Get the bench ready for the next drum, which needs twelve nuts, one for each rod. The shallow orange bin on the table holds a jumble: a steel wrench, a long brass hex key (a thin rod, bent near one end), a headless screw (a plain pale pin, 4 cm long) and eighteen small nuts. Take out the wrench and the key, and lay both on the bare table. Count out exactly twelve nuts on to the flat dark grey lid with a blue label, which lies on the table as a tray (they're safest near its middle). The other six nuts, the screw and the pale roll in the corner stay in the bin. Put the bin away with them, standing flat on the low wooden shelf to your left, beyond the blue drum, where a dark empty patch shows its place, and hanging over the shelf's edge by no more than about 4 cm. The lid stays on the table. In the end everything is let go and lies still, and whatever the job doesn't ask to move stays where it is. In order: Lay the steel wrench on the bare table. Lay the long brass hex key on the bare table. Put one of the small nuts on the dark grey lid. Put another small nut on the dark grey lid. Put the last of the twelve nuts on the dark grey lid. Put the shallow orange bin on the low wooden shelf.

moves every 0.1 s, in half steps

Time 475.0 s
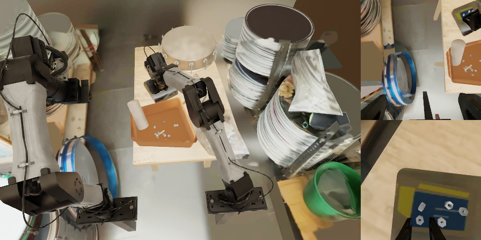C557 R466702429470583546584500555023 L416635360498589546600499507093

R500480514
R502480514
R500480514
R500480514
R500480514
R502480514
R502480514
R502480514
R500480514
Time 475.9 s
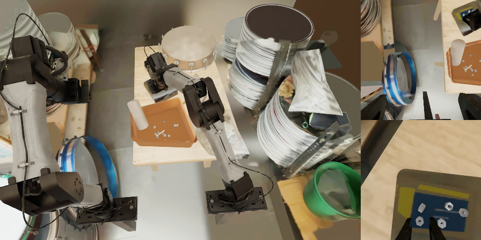C557 R466702429469583546584500555023 L416635360498589546600499507093

R500480512
R502480512
R502480512
R502480512
R502480512
R502480512
R502480512
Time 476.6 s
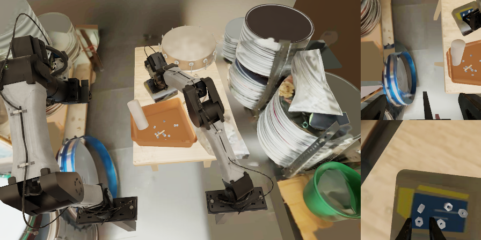C557 R466702430469583546584500555023 L416635360498589546600499507093

R501480510
R499484508
R498490502
R496490501
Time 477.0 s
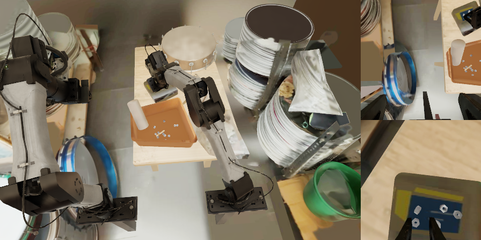C557 R467701431468582547583501555023 L416635360498589546600499507093

R498492502
R499464494500498498500
R500436486498498498500
R502394468497498496500
R504356454498496498500
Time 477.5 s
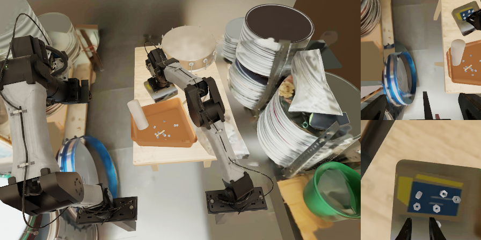C557 R469700427473588540583501555023 L416635360498589546600499507093

R510344427499496496500
R508334406502496498500
R507362382503494496500
R516412359495496493500
